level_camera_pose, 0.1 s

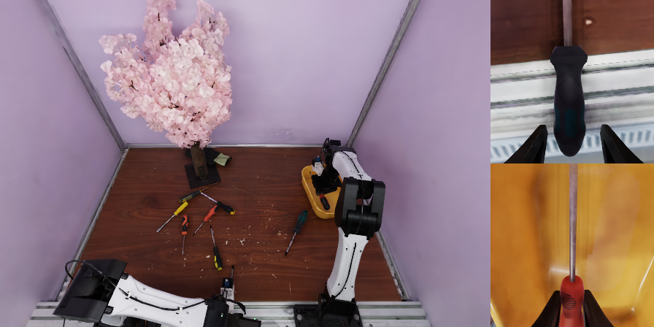R 309 806 556, -2 100 6, 99 1 17, 20. L -57 827 101, 5 99 14, 99 -4 -10, 52. Camera 860, 0 75 66, 100 0 0
R577702389498600506599501517020 L486707275505599514599496490052

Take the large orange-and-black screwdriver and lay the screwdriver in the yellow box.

R578708389498600506598501517000 L485711276502599514600500491052
